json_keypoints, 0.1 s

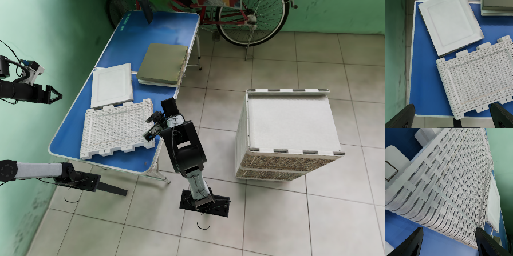R 306 0 58, 3 81 -58, 43 52 74, 68. L 274 348 306, 48 -2 -88, 0 -100 2, 92. Camera -53 -341 864, 42 15 -90, 17 -98 -9
{"right": {"points": [303.0, -97.7, 127.7, 287.6, -23.0, 25.2, 325.2, 22.5, 90.3]}, "left": {"points": [216.1, 350.6, 411.3, 273.6, 291.9, 307.4, 274.0, 404.1, 304.9]}}

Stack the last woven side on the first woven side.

{"right": {"points": [301.5, -95.2, 130.8, 286.7, -21.5, 27.2, 325.0, 24.7, 92.8]}, "left": {"points": [216.2, 350.6, 411.4, 273.9, 292.0, 307.7, 274.3, 404.1, 305.1]}}
